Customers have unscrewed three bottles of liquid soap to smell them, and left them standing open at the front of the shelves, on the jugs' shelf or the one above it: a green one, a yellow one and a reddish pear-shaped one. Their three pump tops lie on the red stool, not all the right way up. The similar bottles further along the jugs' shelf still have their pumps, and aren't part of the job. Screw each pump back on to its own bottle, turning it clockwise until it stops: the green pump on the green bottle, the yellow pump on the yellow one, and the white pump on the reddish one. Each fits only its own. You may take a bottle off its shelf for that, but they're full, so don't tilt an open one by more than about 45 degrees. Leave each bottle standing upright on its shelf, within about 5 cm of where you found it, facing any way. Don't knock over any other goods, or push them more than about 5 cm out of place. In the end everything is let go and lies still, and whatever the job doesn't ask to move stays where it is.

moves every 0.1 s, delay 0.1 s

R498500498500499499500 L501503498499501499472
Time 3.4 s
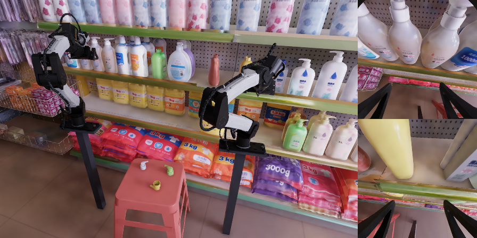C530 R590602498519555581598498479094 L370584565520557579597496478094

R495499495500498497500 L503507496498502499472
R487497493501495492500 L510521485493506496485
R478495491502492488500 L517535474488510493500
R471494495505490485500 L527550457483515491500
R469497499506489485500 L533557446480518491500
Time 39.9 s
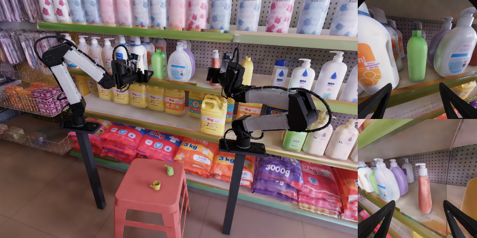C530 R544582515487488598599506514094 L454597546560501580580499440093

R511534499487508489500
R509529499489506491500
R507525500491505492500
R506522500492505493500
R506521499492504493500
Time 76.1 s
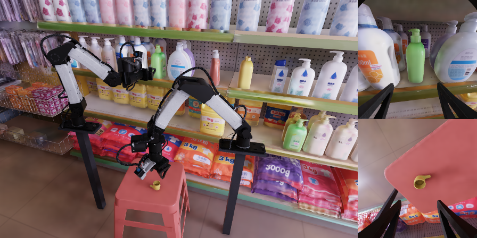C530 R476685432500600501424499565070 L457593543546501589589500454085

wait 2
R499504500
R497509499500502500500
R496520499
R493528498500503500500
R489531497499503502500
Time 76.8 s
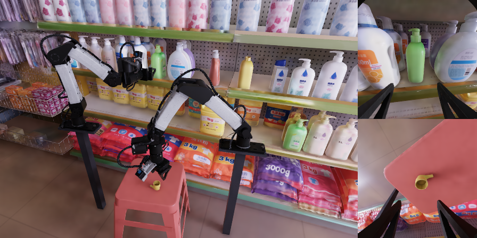C530 R479688433504600502424502565070 L457593543546502589589499454085

R482529496499502506500
R478523496499502508500
R476519496499501509500
R476513496498501509500
R477509496498501508500
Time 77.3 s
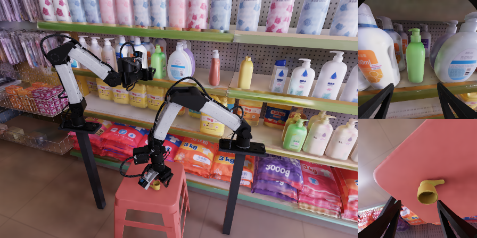C530 R480700433507600502426504567070 L457593543546502589589499454085

R479504496499501508478
R480501496499501507478
R481500497499500507488
R482499497499500506500
R482499496499500506500
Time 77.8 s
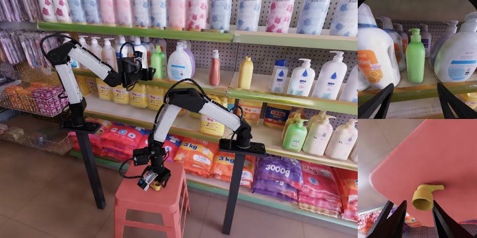C530 R479702433505600502426503567048 L457593543546502589589499454085

R483500497499500506500
R486500497499500505500
R492500498499500503500
R496500499500500502478
R498500499500500501478
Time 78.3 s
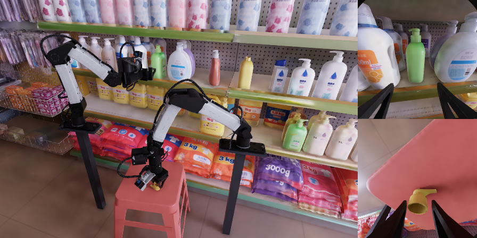C530 R475702432501600501426500567044 L457593543546501589589499454085

R499500499500500500488
R500500500500500500493
R500500500500500500493
R501500500500500500493
R501491500
R501482500
R501469500
R502456500
R502455500
R501458501
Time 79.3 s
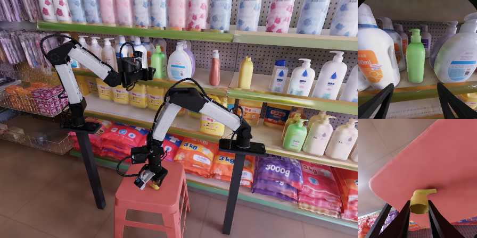C530 R474698432500600501426499567033 L457593543546501589589499454085

R505471501500500499504
R509481502500500497490
R509484502
R508484502500500498504
R507484501
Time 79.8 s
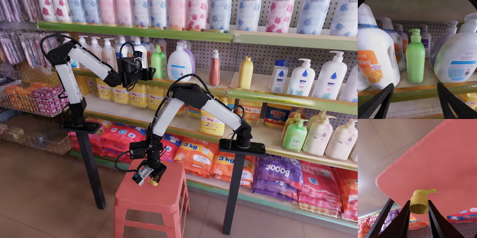C530 R473694432499600501426498567033 L457593543546501589589499454085

R506484502
R504485501
R501488501
R501494501
R503499501
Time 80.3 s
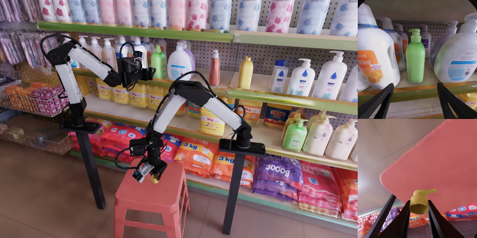C530 R474689432499600501426499567033 L457593543546501589589499454085

R503502501
R501502500
hold
hold
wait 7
R498499500500500502500 L500501497500502499478
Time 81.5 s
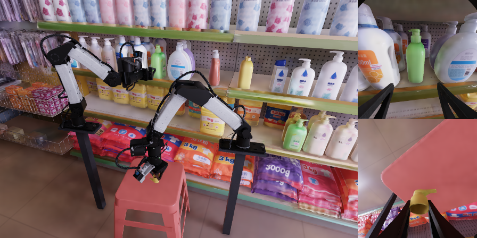C530 R475689432500600501426499567033 L457593543546501589589499454085

R497497501 L499502494499504498478
R493486504500501510500 L497508481497512494488
R488475508500501517500 L496515468494520491500
R479454513500502529490 L496523451490530488500
R463438518500502541504 L497525440487536485500
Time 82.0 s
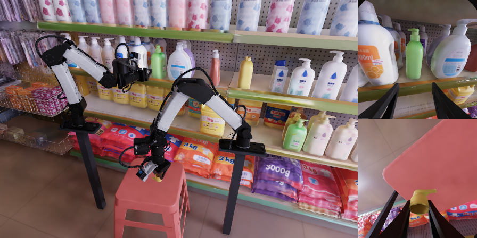C530 R479687433497600501426497567033 L454595538555501584583492445064

R456427523501503550500 L499526433484539484500
R452422526503504554500 L502526429482539485500
R456420527504505556500 L505524427481538487500
R459416528505506557500 L506524426480537489500
R466411529506507558500 L507524426480535491500
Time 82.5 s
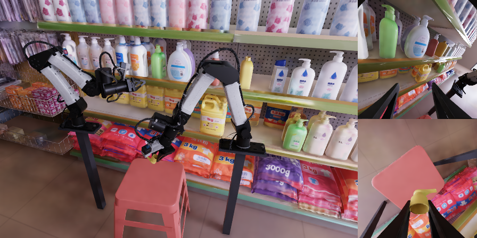C530 R474667439454589501437467570033 L452602515584500554551468420064

R471405530507508559500 L507523427479534493500
R480400531507510560500 L508521427479532494500
R488396531506511560500 L508523427479531497500
R496399529506511557490 L507522429480530498500
R501401527505510554504 L505519433481529499500
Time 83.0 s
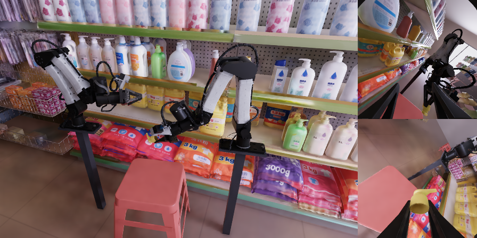C530 R472645449413548511473435571033 L455611484600501510509443418064

R503412522505509546500 L503515444483524499500
R505421518504508539500 L502511452485521499500
R504434513503506531500 L501505466489515499500
R504447511502505524500 L500501477492511498500
R503458510502505519500 L500498486495507498500
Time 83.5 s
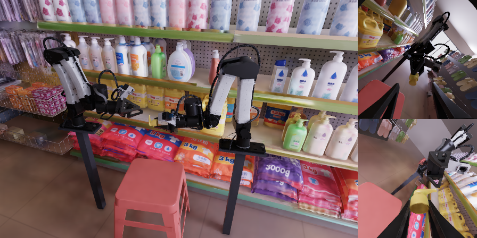C530 R472629454403515517501428569033 L456617466599502484490430430064

R502466508501504515500 L501499490497505499500
R503470508501504513500 L501501492499503500500
R503473507501504512500 L501503493
R503473507501504512500 L501503494
R502475506501503511500 L501502495
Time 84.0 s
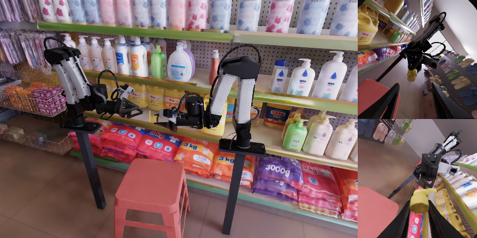C530 R472625455402509519506428569033 L456616464598500480487427433064

R501479505501502510500 L501502496
R501483503500501508500 L501500496
R500489501500501505500 L501500498
R500495499 L501499499
hold
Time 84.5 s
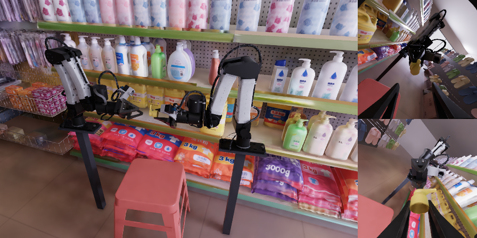C530 R472619457402500522515428568033 L456617463598501479486427433064

R499501498
R499501498
R499502499
R499502499
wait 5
L505501500
L509502499
L519503498500501501500
L525504498
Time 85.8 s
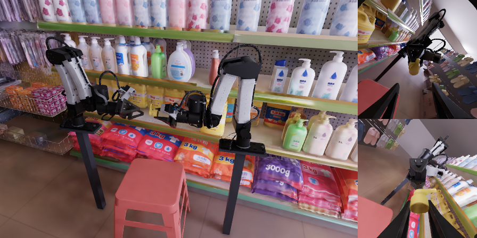C530 R472619457403499522516428568033 L458617461598501478486427433064

L529503498500501501500
L529504496
R500501500500499500490 L526503496
R500501500500499500504 L524505497
L517506498
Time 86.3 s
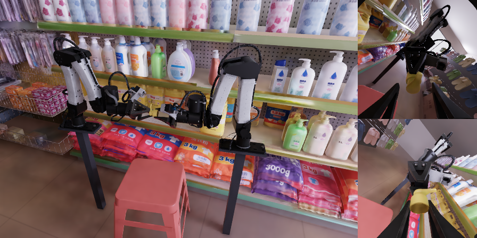C530 R472619457402499522516428568033 L469617460597501477485427433064

L513507499
L507507501501500502486
L504506502501500502486
L502507503501500502492
L502507503
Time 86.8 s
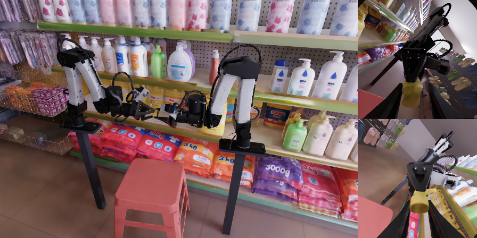C530 R472619457402499522516428568033 L473616458597500476484427434051

L502507503
L502507502
L501506502
L501504501
L500503501
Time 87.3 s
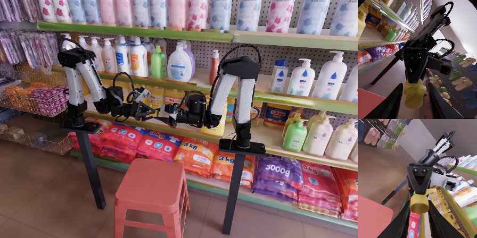C530 R472619457402500522515428568033 L474618459597501477485427433050

L500503501
L500502500500500501475
L500502500500500501475
L500502500500500501488
L500502500500500501493
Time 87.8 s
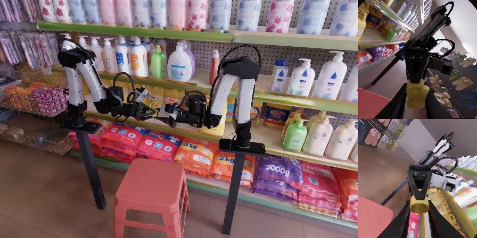C530 R472619457402499521515428568033 L474618459597501477485427433033

L500501500500500501493
L500501500500500501493
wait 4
R500501500500501499534
R500501500500501499534
R500501500500501499521
L499495500
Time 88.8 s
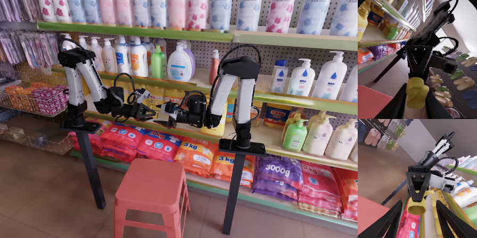C530 R472619457402499521515428568066 L474620459597504477487427432033

R500501500 L499493500499500497490
L499493500499500497490
R501501500 L499493500
R502501500 L498493500
R509501499 L492493501
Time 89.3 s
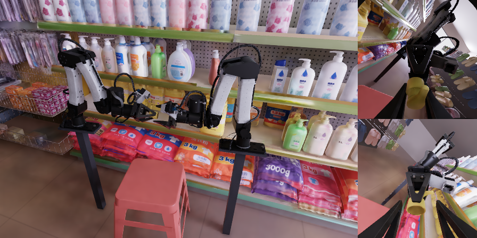C530 R472619457402499521515428568066 L474620459597505477487427433033

R515501498 L487494502
R525498501499502500500 L481496504500500501490
R530493504499503501500 L478497506500500503490
R536484521496509503528 L484500506500500511490
R539479536493513503528 L490508505501500520490
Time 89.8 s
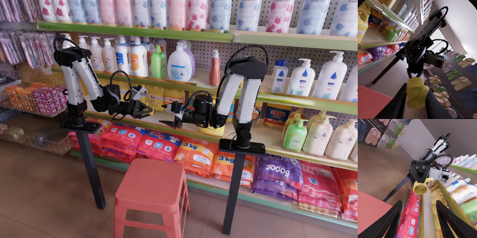C530 R480618457403499523516428568072 L470615461597501477485426434033

R546476551490519503516 L495517505501500530490
R551480558487521501500 L500521504501501537490
R558500556485522496500 L498526508500500543490
R561520553482521490500 L491534510499499547490
R563538547479520486500 L481539511498498549490
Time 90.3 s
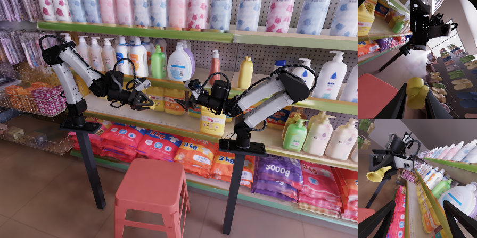C530 R501598479415485550547439563094 L471609462594525476504423436033

R563548542476518485500 L474539512498497550490
R563544534473518489500 L468535514497495549490
R563535529472517494500 L465533515496494549490
R563522516470519500500 L460537515496493550490
R564514507469522505500 L455538514495492551490
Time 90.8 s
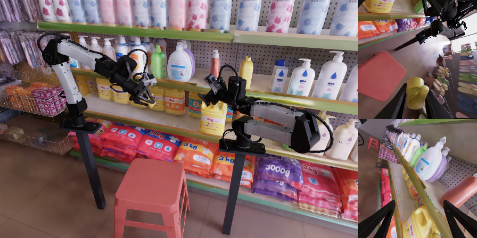C530 R532604500442503582569448551094 L469610466575562477541429442033

R562508493468525512500 L451534513495490550490
R563506487469529517500 L449529512495490548490
R563495483476533522500 L450525512496490544490
R561485482485535524500 L450522511496490541490
R550479489493532524500 L455519508497491535490
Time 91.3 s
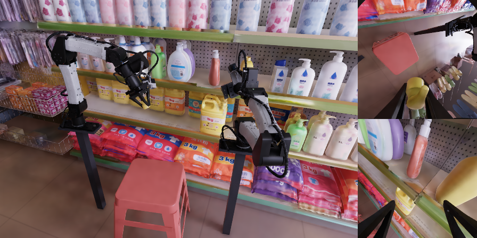C530 R562599503486522596594472520094 L461614470543587478574451454033

R541476499498529523500 L460516506498493530490
R526484508498520519500 L467514504499495523490
R525487512499519515500 L472513504500497518490
R518488508501515510500 L477511504501498515490
R513484504505511506500 L481510504501499513490
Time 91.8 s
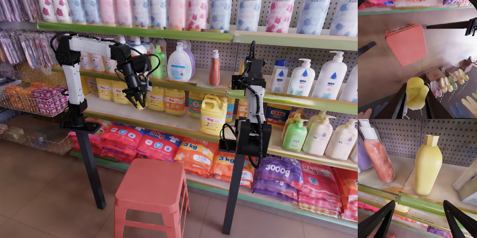C530 R576595505513530594599493489094 L455616471527593477585465460033

R509480502507507503500 L483509504501499512490
R507479501507505502500 L484509503501499511490
R504480501507503501500 L485509503501499510490
R503481501506503501500 L487506502501500507490
R503483502506503501500 L490503501501500505490
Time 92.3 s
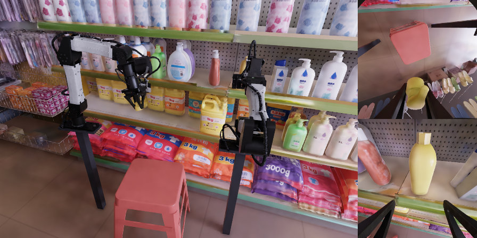C530 R578595505517531594599496484094 L452617472521595477588472461033

R503483502506502501500 L494501501
R502485502505501501500 L497501501
R501490501503500500500
R499495501
hold
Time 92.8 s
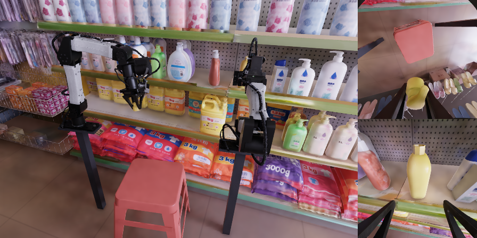C530 R579590506519526594598497481094 L450618472517596478589475461033

hold
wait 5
R501502506502500500500
R502504512504500500500
R504507525508500499500
R506513535510500499500
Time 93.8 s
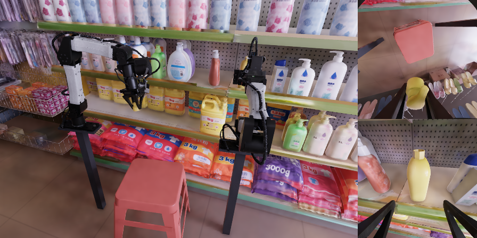C530 R580589507520523595598497481094 L450618472517596478589475461033

R508513542514500498500
R508505544519500497500
R507495539520500496500
R506487533521500496500
R504480522519500497500
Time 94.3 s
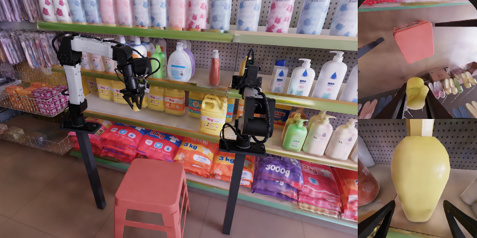C530 R583599523520515597598497480094 L450618472517596478589475461033

R502480513515500498500
R501483504511500498491
R500489500508500499491
R499497498504500500494
R499503498
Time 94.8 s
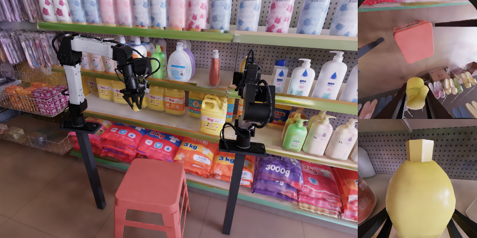C530 R584594529520502598598498480086 L450618472517596478589475461033

R499506498
R499508498
R500508499
R500505499
R499501499500500500460
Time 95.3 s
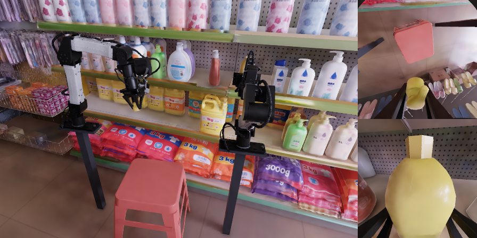C530 R584595529520501598598498480085 L450618472517596478589475461033

R500499499501500500460
R500499499500500500460
R500499499500500499460
R500499499500501500460
R501499499500501500460
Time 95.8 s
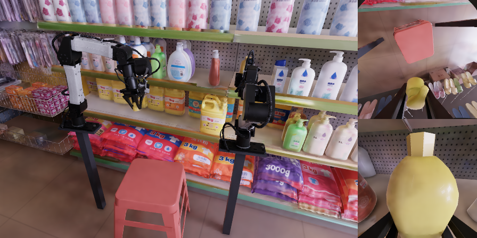C530 R584595529520501598598498481062 L450618472517596478589475461033

R500488499502500499490
R500477498503500499490
R500467499503500499490
R500457499503500499490
R500457500504500499490
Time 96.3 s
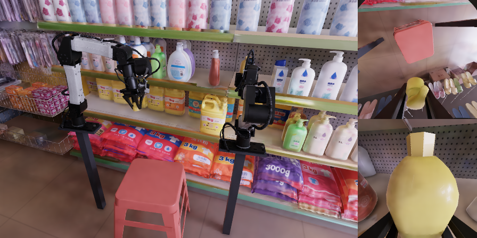C530 R583595528520504598598498480062 L450618472517596478589475461033

R500458499507500498490
R500458499510500498490
R500459499511500497490
R500459499512500497490
R500459499512500497490
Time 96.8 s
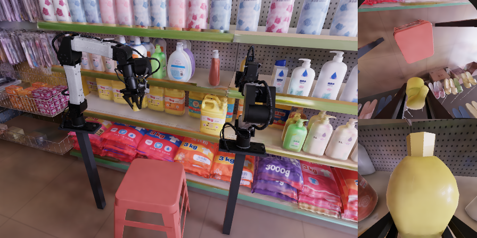C530 R584595528520509598598498481062 L450618472517596478589475461033

R500459499512500497490
R500459499512500497490
R500460499512500497490
R500462499512500497490
R500468499511500498490
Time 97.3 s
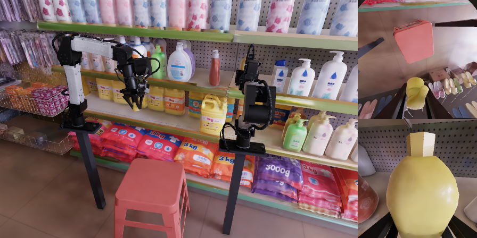C530 R584593528520510598598498481062 L450618472517596478589475461033

R500477499509500498490
R500483499508500498490
R501486499507500499490
R501488499506501499490
R500492499504500499490
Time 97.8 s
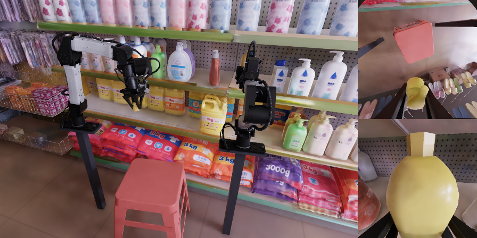C530 R584587528520503598598498480062 L450618472517596478589475461033

R500495500
R500497500
R500498500
R500498500
R500498500
R499498500
R500497500
R500497500
R500498500
R500497500
R500497500
R499497499
R499497497
R496498487 L500500500499498500490
R492499478501499500490 L501501500
R480505469499494500490
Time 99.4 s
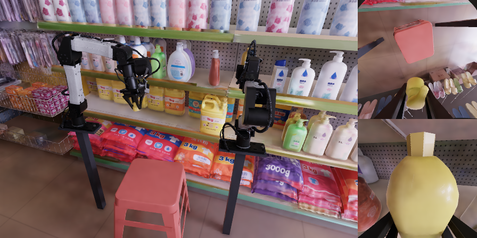C530 R583583526519497598598498481062 L450618472517596478589476461033

R469515467495489501490
R455527474490482501490
R446536482486477501490
R441541490484473499490
R440540493484472498490
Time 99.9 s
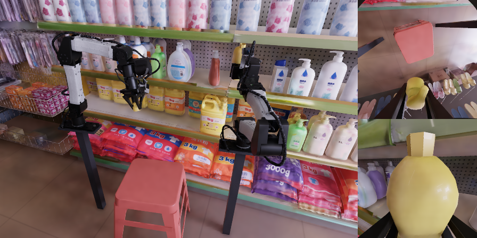C530 R566576511497486599600498503062 L450618472517596478589476462033

R441535491486472497490
R440530487488471497490
R442529483489473497490
R444530480490474497490
R449546485486481497490
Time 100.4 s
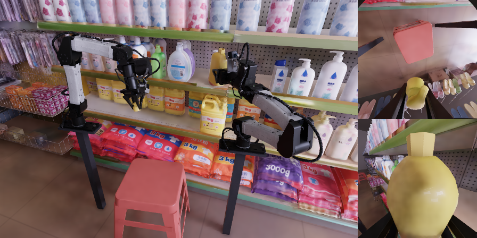C530 R541580502455493589589498545062 L450618472517596478589475462033

R457562493483489497490
R461580507479499496490
R462587518478505495490
R459584517481509495490
R457574510486511497490
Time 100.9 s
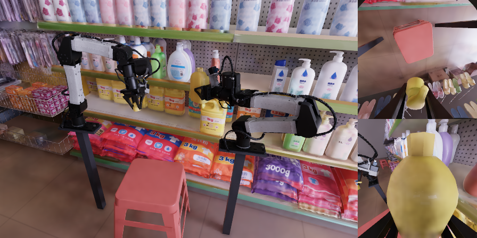C530 R520606497438517576578502563062 L450618472517596478589475462033

R453556497494511501490
R452542491499512504490
R452530489503514507490
R453525488505516508490
R449519487507516508490
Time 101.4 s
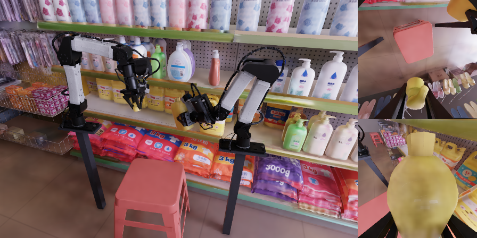C530 R498640489443540572576493565062 L450618472517596478589475462033

R448519483508516508490
R454525479508515505490
R462534476508515499490
R472539476509514495490
R480541477510514492490
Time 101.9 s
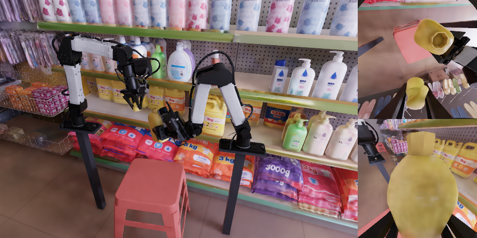C530 R468648476440529575578499563062 L450618472517596478589475462033

R489538482509512491490
R495535487508510491490
R504530495506509490490
R508526501505509491490
R512522505504508492490
